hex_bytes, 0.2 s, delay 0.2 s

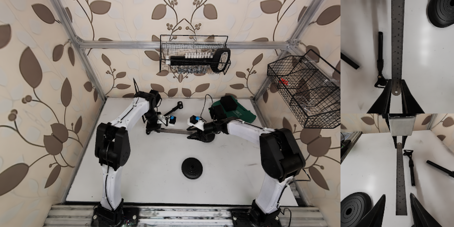R 102 693 426, -84 54 7, 10 2 100, 49. L -68 686 448, 23 97 -2, -9 0 -100, 19. Camera 802, 0 77 63, 100 0 0

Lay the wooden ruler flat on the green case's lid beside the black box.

7FA7FF7FE8057F780993F800800800800800800EA9
